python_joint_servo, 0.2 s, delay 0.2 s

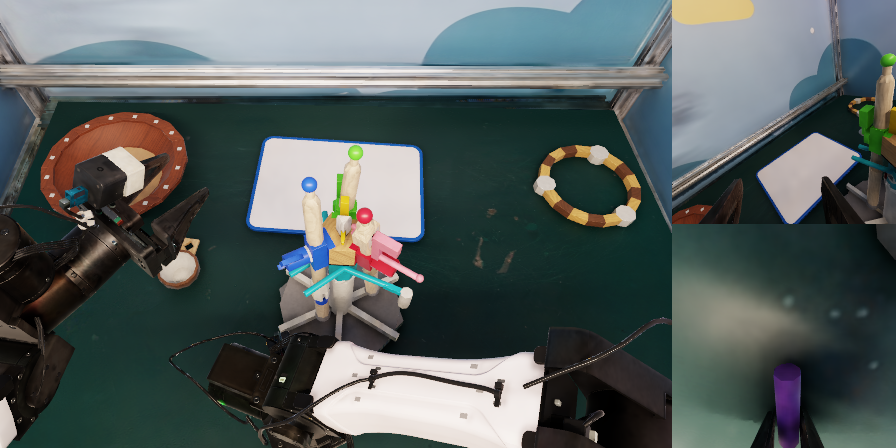R joints 70 114 76 -52 1 46, 124 31 14, 0 -1 -100, 41 -91 1, 16. L joints -8 59 30 31 30 13, 333 174 282, 79 -62 2, -60 -77 -23, 58. Camera 4 10 703, 54 -1 -84, -1 -100 1
right.servo_j([1.228, 1.983, 1.328, -0.910, 0.010, 0.799])
right.gripper.move(0.016)
left.servo_j([-0.141, 1.028, 0.522, 0.534, 0.525, 0.220])
left.gripper.move(0.058)

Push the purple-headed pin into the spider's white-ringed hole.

right.servo_j([1.232, 1.936, 1.361, -0.988, 0.015, 0.789])
right.gripper.move(0.000)
